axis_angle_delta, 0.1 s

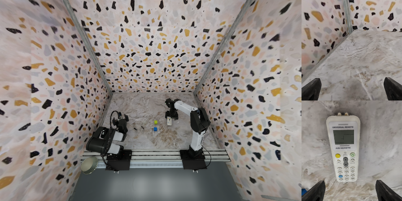R 311 -164 68, -6 -3 -100, -18 -98 4, 77. L 313 351 117, 86 46 -21, 44 -89 -13, 94. Camera -139 49 877, 66 -1 -75, -1 -100 0

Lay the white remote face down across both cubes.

right position: 0.3 0.5 -2.5; rotation: 0.50 -0.86 -0.06 2.3; gripper: 7.7
left position: 0.0 0.0 0.0
